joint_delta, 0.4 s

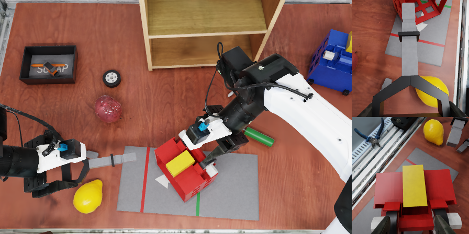R joints 30 105 86 -75 -45 -93, 223 -34 172, -40 60 -70, 84 53 -3, 51. L joints 14 68 53 -77 37 95, 187 246 159, 11 -58 -81, -99 -17 -1, 76. Camera 22 22 855, 37 0 -93, 0 -100 0

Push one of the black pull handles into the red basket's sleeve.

R524518528499506489501 L527507459504546541459
